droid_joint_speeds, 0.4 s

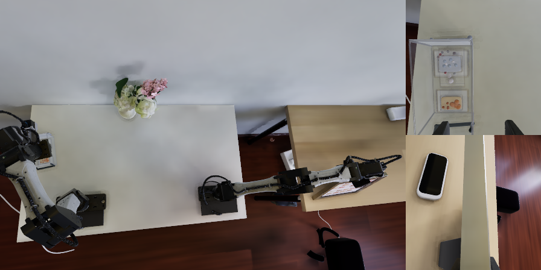R joints -85 136 135 -39 15 -14, 13 -948 206, -20 -76 -62, -93 -5 36, 19. L joints 33 68 54 -57 9 23, 227 427 141, 36 6 -93, 16 -99 0, 46. Camera 4 -6 1158, 24 -21 -95, -8 -98 19

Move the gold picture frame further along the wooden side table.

[0.00, 0.02, 0.03, -0.01, 0.01, 0.00, 1.00, 0.00, 0.00, 0.00, 0.00, 0.00, 0.00, 0.52]
